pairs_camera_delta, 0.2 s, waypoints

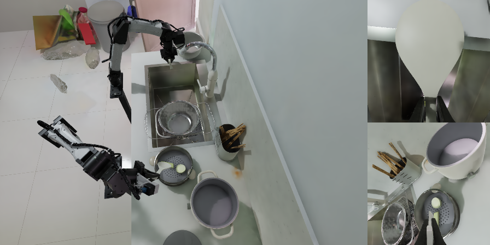R -106 209 759, 81 14 57, -23 97 9, 4. L -95 -406 1294, 0 40 92, 97 -21 10, 17. Camera 1245, 0 -49 -87

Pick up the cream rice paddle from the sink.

R: position x=+0 y=+0 z=+0 grip=-4 | L: position x=-9 y=-29 z=+37 rotation rx=+3.7 ry=-8.4 rz=-7.6 grip=-17
